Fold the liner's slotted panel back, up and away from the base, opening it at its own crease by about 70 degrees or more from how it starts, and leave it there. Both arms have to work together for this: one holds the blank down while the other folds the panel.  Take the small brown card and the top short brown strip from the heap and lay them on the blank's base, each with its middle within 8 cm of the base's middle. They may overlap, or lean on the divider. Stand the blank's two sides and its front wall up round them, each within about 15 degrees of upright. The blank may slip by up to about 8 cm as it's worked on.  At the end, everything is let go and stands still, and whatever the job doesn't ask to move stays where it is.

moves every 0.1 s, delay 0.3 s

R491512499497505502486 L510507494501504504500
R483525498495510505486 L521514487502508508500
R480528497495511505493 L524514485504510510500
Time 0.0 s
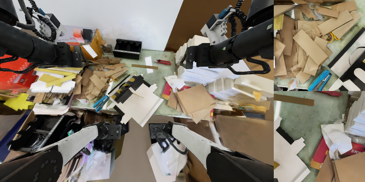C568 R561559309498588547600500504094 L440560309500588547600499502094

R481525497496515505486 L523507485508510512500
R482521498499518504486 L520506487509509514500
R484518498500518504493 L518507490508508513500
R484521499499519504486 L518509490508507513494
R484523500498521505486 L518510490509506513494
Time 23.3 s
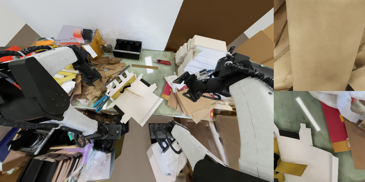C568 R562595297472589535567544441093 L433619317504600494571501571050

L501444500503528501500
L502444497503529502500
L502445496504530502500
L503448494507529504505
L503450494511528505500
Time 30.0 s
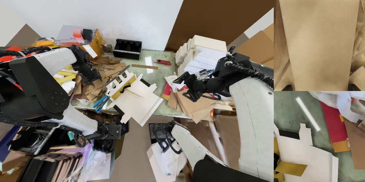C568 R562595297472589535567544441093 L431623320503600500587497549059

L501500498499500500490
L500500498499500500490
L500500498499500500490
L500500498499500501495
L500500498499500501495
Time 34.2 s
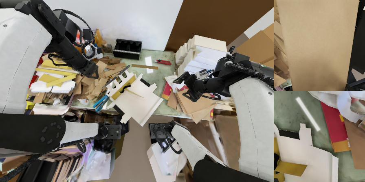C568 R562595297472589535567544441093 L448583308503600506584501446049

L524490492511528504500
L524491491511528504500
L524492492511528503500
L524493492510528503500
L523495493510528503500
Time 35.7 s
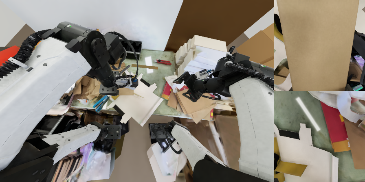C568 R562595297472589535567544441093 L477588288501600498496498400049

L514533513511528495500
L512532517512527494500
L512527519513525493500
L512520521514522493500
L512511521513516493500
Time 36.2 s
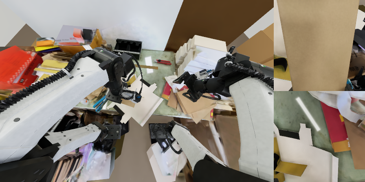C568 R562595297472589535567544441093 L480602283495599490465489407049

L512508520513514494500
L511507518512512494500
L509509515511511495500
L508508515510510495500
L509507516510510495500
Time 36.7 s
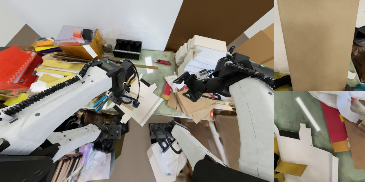C568 R562595297472589535567544441093 L481611284497600493446493416049

L509506516510509495500
L508507515510508496500
L508506514509507496500
L508504514509505496500
L508501514509504496500
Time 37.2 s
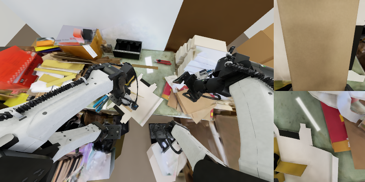C568 R562595297472589535567544441093 L481615284498600495437494423049

L507500514509503497500
L507500513508502497500
L507500513508502497500
L507499511507501497500
L505498509506501497500
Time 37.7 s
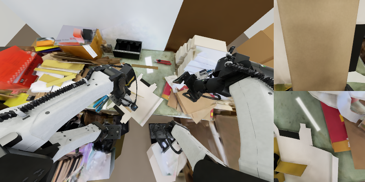C568 R562595297472589535567544441093 L481616285498600496434496425049

L504497507505500498500
L502497504503500498500
L501497502
hold
hold
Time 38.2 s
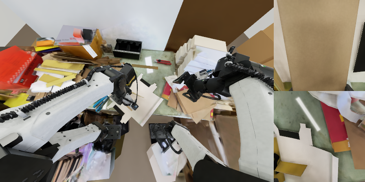C568 R562595297472589535567544441093 L483616288500600502433502426049

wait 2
L500513500
L500524500
L501531501
L502525504
L504522507
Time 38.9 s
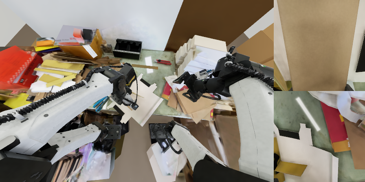C568 R562595297472589535567544441093 L483618287501600503433503426049

L503520507
L502520505
L501516503
L501514503
L500513503
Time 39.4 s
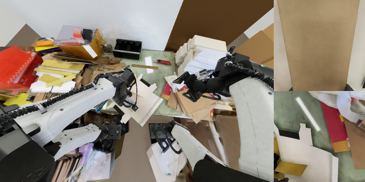C568 R562595297472589535567544441093 L483626287501600503433503426049

L499513502
L499514501
L498514502
L498514502
L498511501
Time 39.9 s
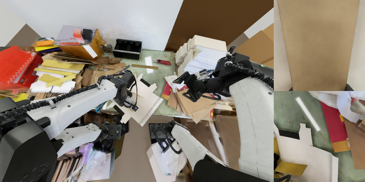C568 R562595297472589535567544441093 L483629288502600504432504426049

L498508501
L498507501498499502515
L497506500498499502515
L497506500498499502509
L498504500
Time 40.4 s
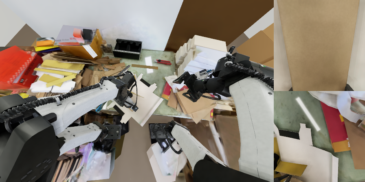C568 R562595297472589535567544441093 L483631289502600505432505427051

L499503501
hold
hold
hold
hold
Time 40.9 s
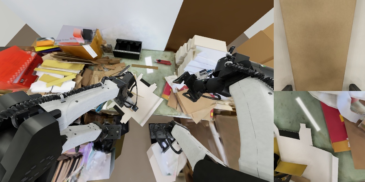C568 R562595297472589535567544441093 L483632288501600503432503427062

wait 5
L499479500
L499456500500498500500
L500434501501496500500
L500420500502494499500
L494420496500493500500
L489424491497491502500
L480431500496491503495
L474436509497491503495
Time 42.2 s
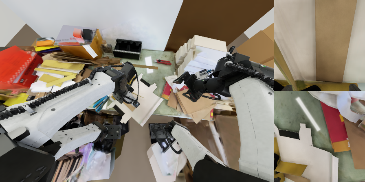C568 R562595297472589535567544441093 L485612293504600508434509425062

L470452516497492503490
L471468518496496503490
L474477519496498503490
L476483523498499502494
L477487527499499501500
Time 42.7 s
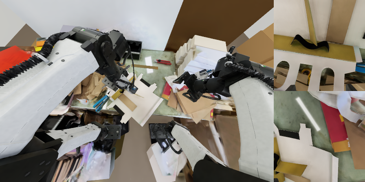C568 R562595297472589535567544441093 L478590302503599511445511417050

L476491528500499501500
L485492518
L486493519500501500500
L485493524501500500500
L479494533501498500500
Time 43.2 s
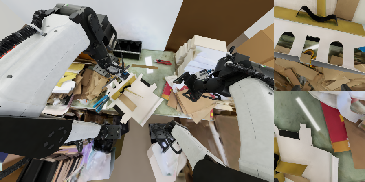C568 R562595297472589535567544441093 L468587315501599510450509414045

L485496522
L486497521501500500500
L485498523501499500500
L481499533502498500500
L486499524
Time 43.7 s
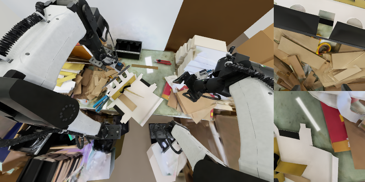C568 R562595297472589535567544441093 L462588325500599511452510413045

L487501523502499499500
L486500526504499499500
L482501535505498499500
L487500528505499499500
L488502530508499499500
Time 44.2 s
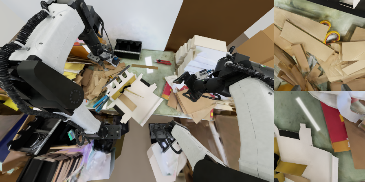C568 R562595297472589535567544441093 L455590336499599512455510411045

L488501532511499499500
L484501540514498499500
L483506543516497500500
L486508542519497500500
L493504531516498500500
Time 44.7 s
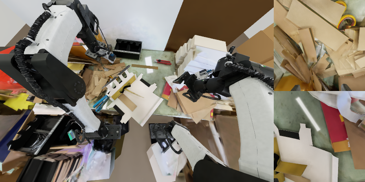C568 R562595297472589535567544441093 L447593346498598517459515410045

L497506521504498498500
L499500518495497497500
L500505514493497497500
L502515500490496497500
L504516486489496497500
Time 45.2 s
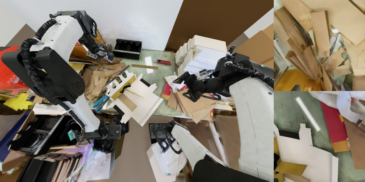C568 R562595297472589535567544441093 L442599356496596527462524411045

L504509490493496497500
L503506495495496497500
L503507497495495498500
L503508498495495498500
L503507498496496498500
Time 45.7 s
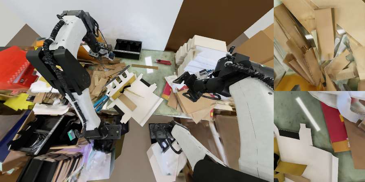C568 R562595297472589535567544441093 L442604359497598519464517408045

L503503497497496498500
L503499498498497498500
L503498498498497498500
L503498498499498498500
L503497498
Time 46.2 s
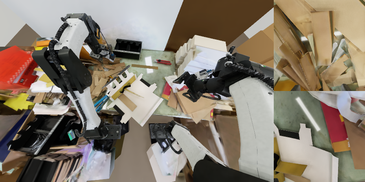C568 R562595297472589535567544441093 L442607358497599516466514407045

L503497498
L503498498
L503498499
L503499499
L503499500
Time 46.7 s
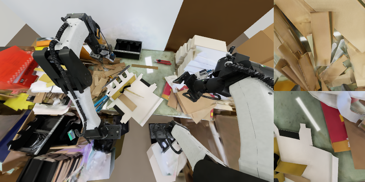C568 R562595297472589535567544441093 L442607358497599515468513406045

L503499500
L502499501
hold
hold
hold
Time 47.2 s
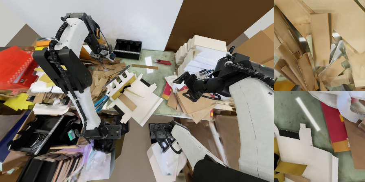C568 R562595297472589535567544441093 L442607358498599514469513406045

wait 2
L502516501497502499500
L503530503495504497500
L503539504493505496500
L502532504495505497500
L501523505499504498500
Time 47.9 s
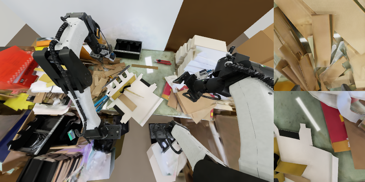C568 R562595297472589535567544441093 L443609358500599512469512406045

L500515507503503499500
L499510507503502500500
L499514504502502500500
L499514505502502500500
L499518503
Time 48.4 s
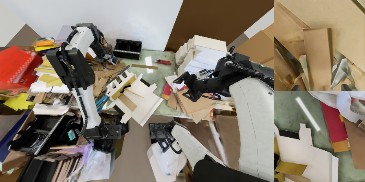C568 R562595297472589535567544441093 L444619358503600506467507406045

L499514503
L499515502
L499514503
L499517501
L500517501
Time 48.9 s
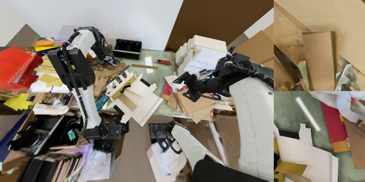C568 R562595297472589535567544441093 L444622359503600508467508406045

L500518501
L500514501
L500512501
L500511500
L500510500
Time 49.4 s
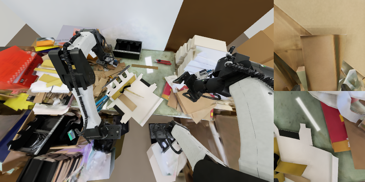C568 R562595297472589535567544441093 L444625360503600508467509406045

L500510499
L500510499
L500508499
L500505500
L500502500
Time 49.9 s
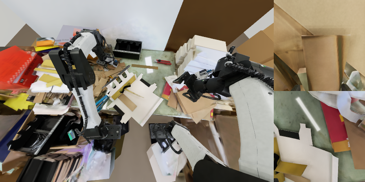C568 R562595297472589535567544441093 L444627360503600508467508406045

hold
hold
hold
L500500499500500500495
L500500499500500500495
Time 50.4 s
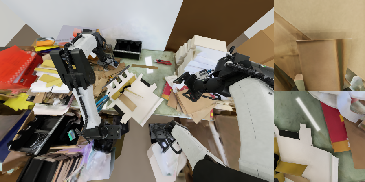C568 R562595297472589535567544441093 L444628360503600508465509407045

L500500499500500500490
L501500498499500500490
L501500498499500500490
L501500498499499500495
L502500497499499500495
L502500497499499500495
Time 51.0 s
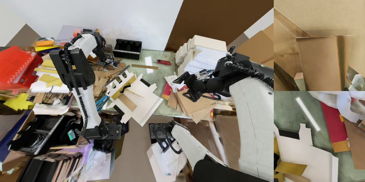C568 R562595297472589535567544441093 L443628360503600509464509407040

L501500497499499500505
L500500497
L500500497
L500500497
L500500497
L500500497
L500500498
L500499497499499500514
L500498497499499500506
L500495498
L500490500
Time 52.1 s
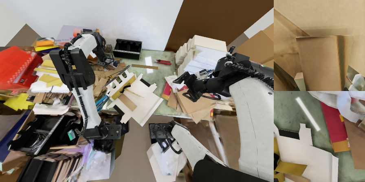C568 R562595297472589535567544441093 L443628360503600509464509407044

L499490499500500501490
L499490499500500501495
L499490498500500501490
L500490498499500500490
L500490498499500500495
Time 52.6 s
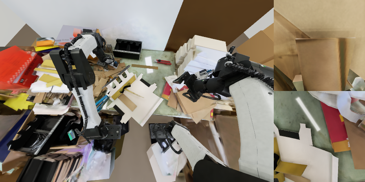C568 R562595297472589535567544441093 L443629360503600509466509407041

L500490498499500500495
L500491498499500500495
L500492498499500500505
L500495499500500501505
L499497500
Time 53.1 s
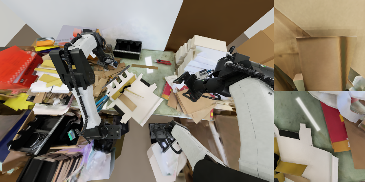C568 R562595297472589535567544441093 L443628360503600508466509406037

L499499500501501501505
hold
hold
hold
hold
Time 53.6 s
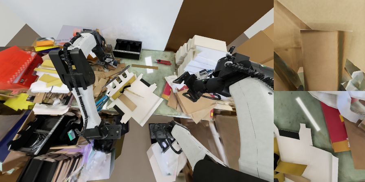C568 R562595297472589535567544441093 L443627360504600508466508406035

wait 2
L500499501500500501514
L501499501500500501507
L501497501497500502500
L501495503494501503500
L500496504494501503490
L500505503495500502495
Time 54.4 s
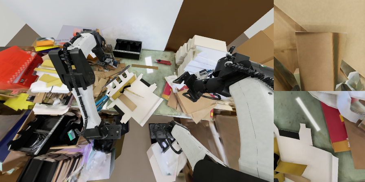C568 R562595297472589535567544441093 L444626359504600506466507406042

L500515496494500501490
L500515499496500501490
L500514503498500501490
L500514505498500500493
L500512505
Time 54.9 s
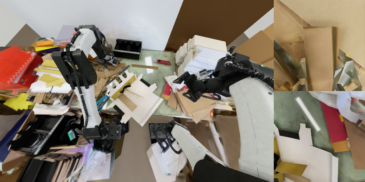C568 R562595297472589535567544441093 L444622359502600503465503406027

L500506505
L500505504
L500505504
L500505504
L500504504
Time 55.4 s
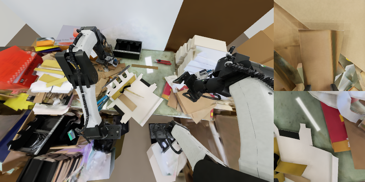C568 R562595297472589535567544441093 L444624359501600500465501406021

L500504504
L500504504
L500504504
L500504504
L500504504
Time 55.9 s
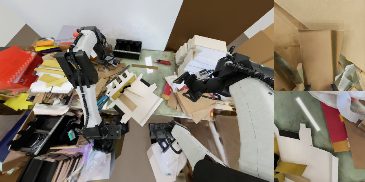C568 R562595297472589535567544441093 L444624359501600500465500406021

L500504504
L500504504
L500499502
L501493500
L494493503502499500511
L487494505503499500511
L482495507504499499519
L480494506504500499513
L478491507505500499507
L483492507505500500500
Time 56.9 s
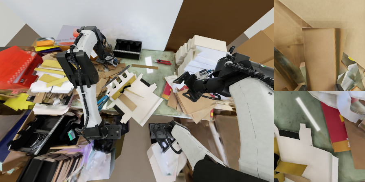C568 R562595297472589535567544441093 L443624359501600500465501406034

L490495506505501499500
L494497505504501499500
L495500503503501499500
L496503501
L496504499
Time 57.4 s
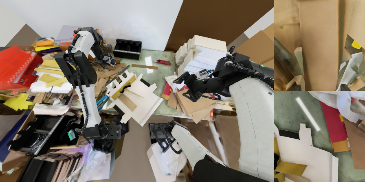C568 R562595297472589535567544441093 L439625361501600503466503406043

L496502499
L496500499
L496498500
L496497500
L496497500
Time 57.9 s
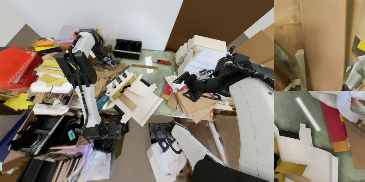C568 R562595297472589535567544441093 L439627362501600503466503406043

L496496500
L497494501
L498493501
L498493501
L498493501
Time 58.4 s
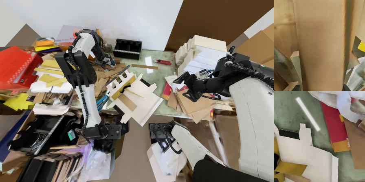C568 R562595297472589535567544441093 L438629361501600503465503406043

L498493501
L498493501
L498493501
L498493501
L498493501
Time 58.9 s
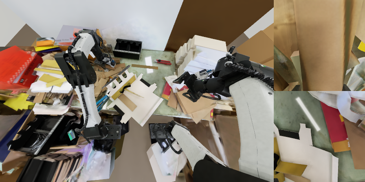C568 R562595297472589535567544441093 L438629361503600503465504406043

L499494500
L499495500
L501498499
L503501499
L503502499
L503502499
L503502499
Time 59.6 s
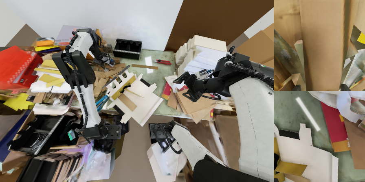C568 R562595297472589535567544441093 L437626362503600506466506406043

L503502499
L502502498
L502502498
L503502498
L505502498
L505502498499500500495
L504502498499500500495
L502500499500500500490
L501500500500500500490
L500499500500500500490
L500498501501500500490
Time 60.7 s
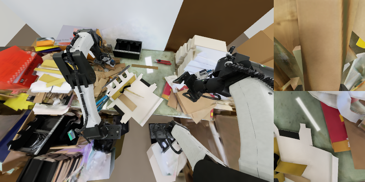C568 R562595297472589535567544441093 L438627361503600504465505406036

L501498501501500500490
L500499501501499500495
L500499501501500500495
L500499501501500500495
L500499501501500500505
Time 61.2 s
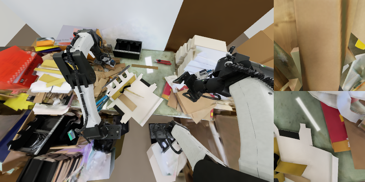C568 R562595297472589535567544441093 L438627361503600504465505406029

hold
hold
L500499501
hold
hold
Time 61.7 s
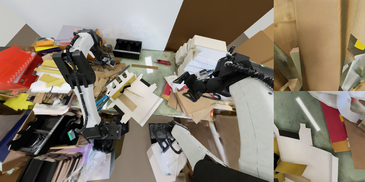C568 R562595297472589535567544441093 L438627361503600504465505406029

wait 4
L500491499
L500483499
L499475498
L499468498
L499466495504501501500
